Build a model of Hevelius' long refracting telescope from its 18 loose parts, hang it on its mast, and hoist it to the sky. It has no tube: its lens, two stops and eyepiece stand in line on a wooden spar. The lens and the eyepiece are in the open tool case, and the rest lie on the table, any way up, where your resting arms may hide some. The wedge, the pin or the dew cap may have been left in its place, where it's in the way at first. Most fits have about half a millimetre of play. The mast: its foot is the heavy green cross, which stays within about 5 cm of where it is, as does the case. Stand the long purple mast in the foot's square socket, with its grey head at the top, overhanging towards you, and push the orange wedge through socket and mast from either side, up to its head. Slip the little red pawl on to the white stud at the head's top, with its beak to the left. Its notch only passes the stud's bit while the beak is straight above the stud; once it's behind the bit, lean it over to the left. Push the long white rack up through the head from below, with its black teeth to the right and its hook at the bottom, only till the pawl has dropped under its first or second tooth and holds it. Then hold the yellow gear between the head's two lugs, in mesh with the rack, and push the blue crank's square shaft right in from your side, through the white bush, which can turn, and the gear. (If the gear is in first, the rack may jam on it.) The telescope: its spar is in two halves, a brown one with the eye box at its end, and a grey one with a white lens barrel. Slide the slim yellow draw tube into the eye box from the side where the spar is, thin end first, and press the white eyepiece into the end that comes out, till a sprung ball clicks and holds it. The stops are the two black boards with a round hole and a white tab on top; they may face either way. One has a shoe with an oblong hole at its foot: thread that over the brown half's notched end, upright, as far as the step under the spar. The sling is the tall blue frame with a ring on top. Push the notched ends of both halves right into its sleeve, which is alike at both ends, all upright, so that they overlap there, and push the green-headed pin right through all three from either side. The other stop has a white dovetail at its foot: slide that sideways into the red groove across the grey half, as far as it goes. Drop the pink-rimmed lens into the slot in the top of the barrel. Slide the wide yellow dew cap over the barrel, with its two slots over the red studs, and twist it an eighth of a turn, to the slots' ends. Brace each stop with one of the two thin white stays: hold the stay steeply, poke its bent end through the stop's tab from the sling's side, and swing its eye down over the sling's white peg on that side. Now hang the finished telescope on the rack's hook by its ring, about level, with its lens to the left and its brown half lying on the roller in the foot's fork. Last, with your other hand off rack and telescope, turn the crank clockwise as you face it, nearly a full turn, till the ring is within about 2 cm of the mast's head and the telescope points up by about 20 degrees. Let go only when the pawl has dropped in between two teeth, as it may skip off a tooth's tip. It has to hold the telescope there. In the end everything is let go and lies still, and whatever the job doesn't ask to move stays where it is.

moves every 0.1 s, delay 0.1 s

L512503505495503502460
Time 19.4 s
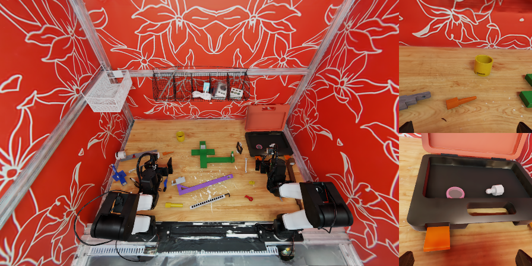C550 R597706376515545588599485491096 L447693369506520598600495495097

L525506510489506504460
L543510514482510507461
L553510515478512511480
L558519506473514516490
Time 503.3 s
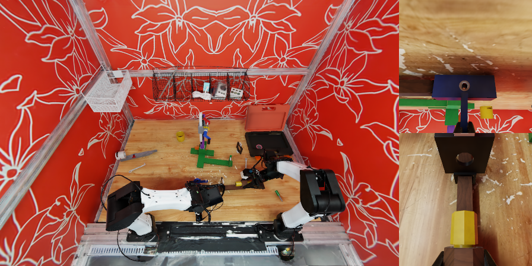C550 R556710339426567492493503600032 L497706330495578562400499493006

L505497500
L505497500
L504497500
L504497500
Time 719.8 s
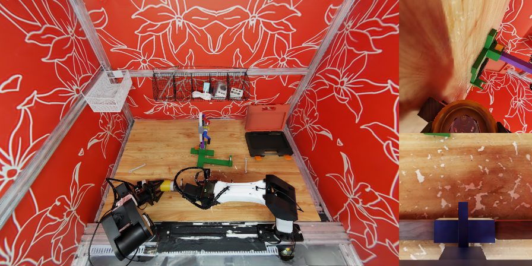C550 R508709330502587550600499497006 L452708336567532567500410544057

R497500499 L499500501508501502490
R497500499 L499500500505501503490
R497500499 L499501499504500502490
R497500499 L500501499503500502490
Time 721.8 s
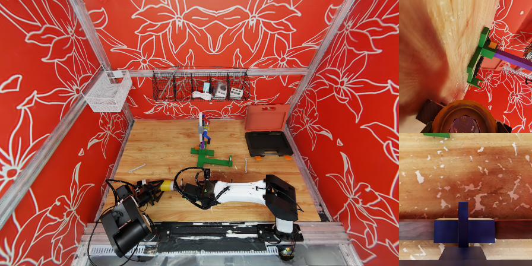C550 R509709330502586550600499497006 L452708336567529568499408540057

R503502501 L501502498
R502502501 L501502499
R502502500 L501502499
R502502500 L501502499
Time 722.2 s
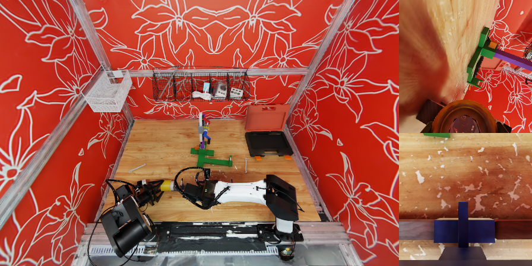C550 R509709330502587550600500497006 L452708336567529568499408540057

R502502500 L501502499
R502502500 L501501499
R502502500
R502502500
R502502500
R502502500
R502502500
R502502500500501499517 L501501499500501501514
R501502499500501499517 L501501499500501501513
R502502500500501499513 L501501499500501501511
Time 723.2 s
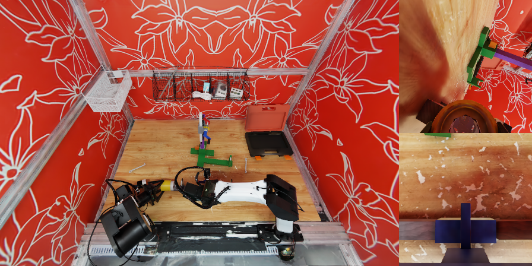C550 R507709331498587550600504497021 L454709335569529566499409541068

R509502498500501495500 L495498503
R509502498500501495500 L494498504
R509502498500501495500 L494498504
R508493492500500495500 L495498504
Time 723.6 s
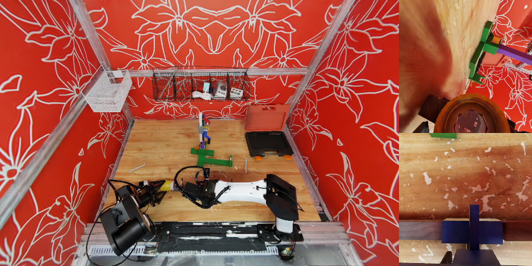C550 R507709331499587550600503497022 L454709335570529566500409540068

R507484485500500495500 L495499504
R509475483499500496500 L495499504
R511468482498501497500 L496499503
R525465489495503495500 L497499503
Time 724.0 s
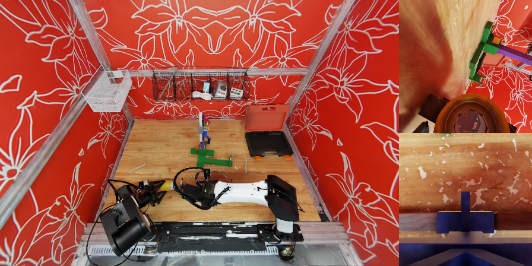C550 R508705327502588548600500497022 L454709335569530566500409541068

R537464494492505494500 L498498502
R552466500487505492500 L490496494
R564468507483506490500 L482494487501498500500
R570474515480506491500 L481488491503504509500
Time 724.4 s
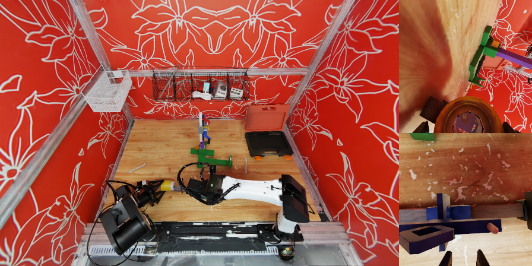C550 R520695329508591540599496490022 L447708336565531570499409541068

R569481518479503493500 L492484494505513517500
R564490522478501496500 L504471503508518524500
R559497524478498499500 L507464511509517526500
R553505528480497501500 L511465511507512521500
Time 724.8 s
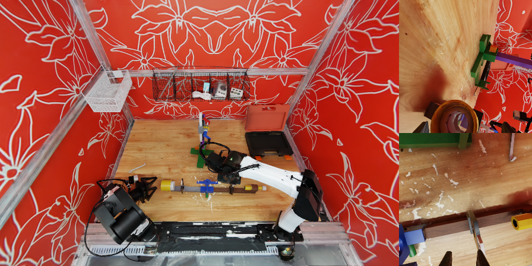C550 R541690341515597521597490479022 L443700339565541565526409532068

R548508531481495504500 L510470509504507514500
R542513535484494506500 L506485504499503506500
R536517539485494508500 L504496500497501501500
R530521543487494509500 L503501499497500499500
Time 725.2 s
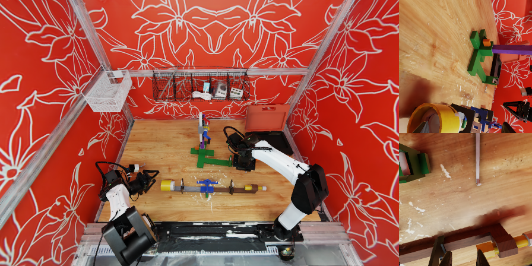C550 R559694355511599505596490475022 L444692341562546563540412525068

R527523546489494510500 L504502498
R521522545493494510500 L504501499
R516522541495494510500 L504500499
R507523529497494508500 L504500499
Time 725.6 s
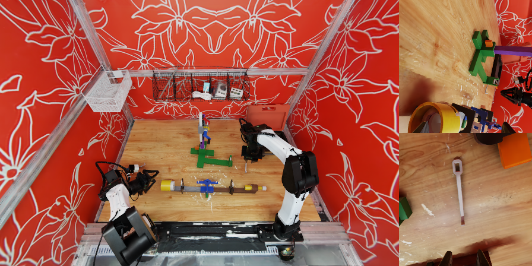C550 R570701370504600497597495475022 L445692341562547562539412527068

R501525520498494506500 L503500499
R496518510498495505500
R495511505498496504500
R496506502499497503500
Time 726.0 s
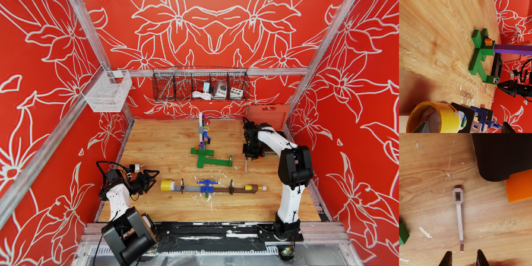C550 R571706375500600495597499478022 L445692341563547562539412527068

R497504501499498502500
R497504501
R498504500
R498504500
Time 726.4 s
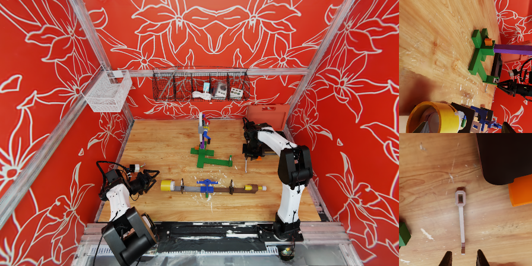C550 R570707375500600495598499479022 L445692341563547562539412527068

R499502500
hold
hold
hold
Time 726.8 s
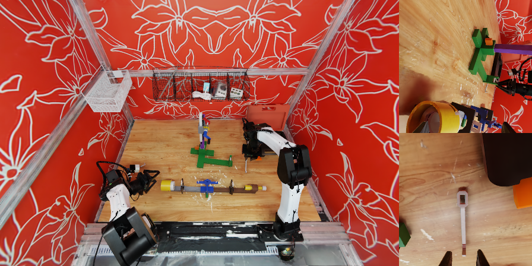C550 R570707375499600494598500479022 L445692341563547562539412527068

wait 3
R498506499
R496513498
R496520496
R496526493
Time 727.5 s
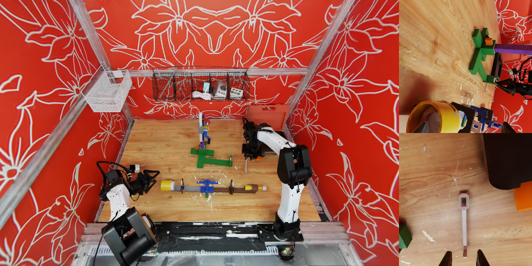C550 R570709376499600496598501479022 L445692341563547562539412527068

R497522493
R498519496
R497516497
R497516496
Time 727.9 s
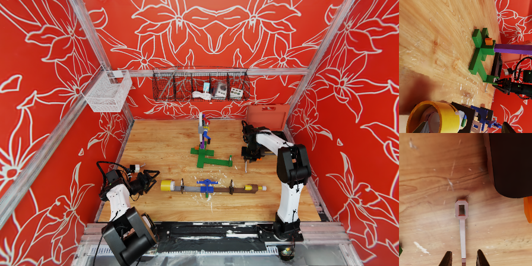C550 R570714375499600495598500479022 L445692341563547562539412527068

R498516494
R498516494
R498515494
R497515494
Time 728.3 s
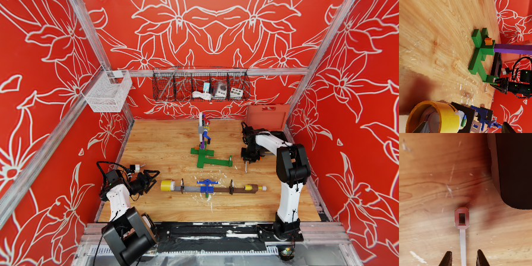C550 R570717375499600496598501479022 L445692341563547562539412527068

R497513494
R498510493
R498508493
R498507493
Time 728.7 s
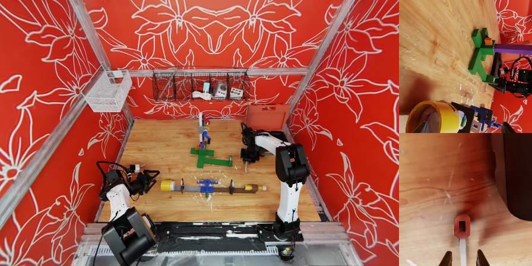C550 R570719376498600496598501479022 L445692341563547562539412527068

R498506493
R498506492
R498505493
R498503495
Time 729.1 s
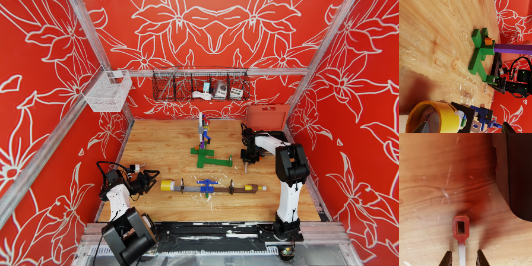C550 R570720374499600495598500479022 L445692341563547562539412527068

R498501498
hold
hold
hold
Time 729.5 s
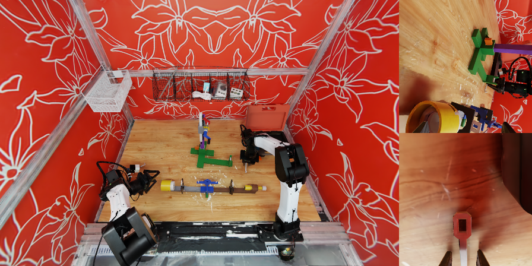C550 R569720374499600494598500479022 L445692341563547562539412527068

R501500499500498500500
hold
hold
hold
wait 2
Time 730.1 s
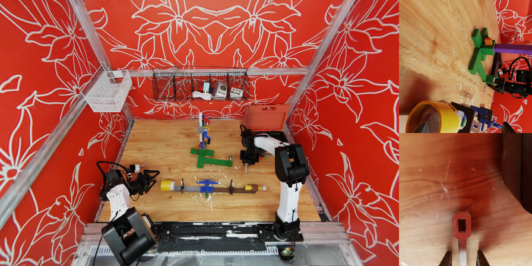C550 R569720374499600494598500479022 L445692341563547562539412527068

R501499500501499500478
R501499499501499500478
R501499499501500500493
hold
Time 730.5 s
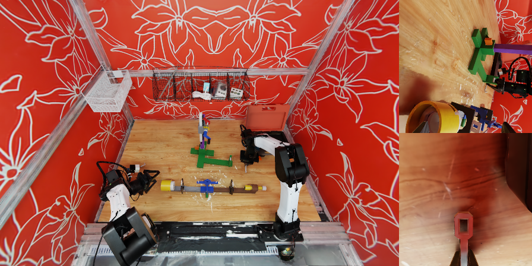C550 R569720374498600495598500480006 L445692341563547562539412527068

hold
hold
hold
hold
